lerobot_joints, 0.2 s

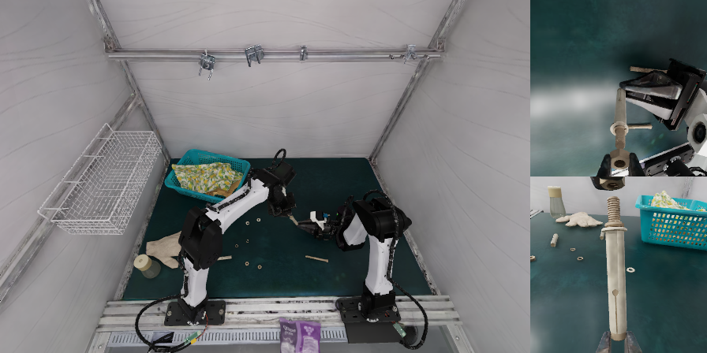R joints 9 123 30 76 -71 -20, 305 -90 58, 16 98 -10, 99 -15 7, 10. L joints -43 112 102 -62 16 -48, 300 -33 159, 4 -41 -91, 6 -91 41, 12. Camera -126 68 882, 65 -2 -76, -2 -100 1
{"right_j1.pos": 8.6, "right_j2.pos": 122.8, "right_j3.pos": 29.9, "right_j4.pos": 75.9, "right_j5.pos": -71.4, "right_j6.pos": -20.2, "right_grip.pos": 11, "left_j1.pos": -42.5, "left_j2.pos": 112.0, "left_j3.pos": 101.8, "left_j4.pos": -61.5, "left_j5.pos": 16.1, "left_j6.pos": -48.4, "left_grip.pos": 13}

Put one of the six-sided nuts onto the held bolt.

{"right_j1.pos": 8.6, "right_j2.pos": 122.8, "right_j3.pos": 29.9, "right_j4.pos": 75.9, "right_j5.pos": -71.4, "right_j6.pos": -20.2, "right_grip.pos": 0, "left_j1.pos": -42.6, "left_j2.pos": 112.3, "left_j3.pos": 101.1, "left_j4.pos": -60.6, "left_j5.pos": 15.9, "left_j6.pos": -48.3, "left_grip.pos": 0}
